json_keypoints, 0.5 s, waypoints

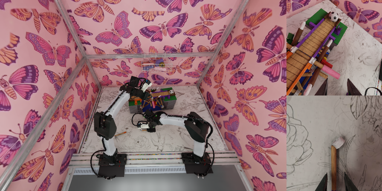R 215 39 24, 2 31 -95, 100 4 4, 26. L 389 19 257, 20 -77 -60, -80 -49 36, 29. Camera -121 73 886, 64 0 -77, -2 -100 -1
{"right": {"points": [212.7, 2.7, 138.7, 192.2, 38.5, 23.6, 238.5, 40.3, 25.3]}, "left": {"points": [364.7, 112.0, 329.9, 369.6, 7.4, 266.2, 408.9, 31.6, 248.7]}}

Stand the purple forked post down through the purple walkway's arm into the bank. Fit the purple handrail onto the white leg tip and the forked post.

{"right": {"points": [210.1, 1.9, 132.0, 188.8, 36.3, 16.5, 236.7, 37.9, 18.1]}, "left": {"points": [365.0, 111.8, 329.7, 369.5, 6.7, 266.5, 409.8, 31.4, 248.6]}}
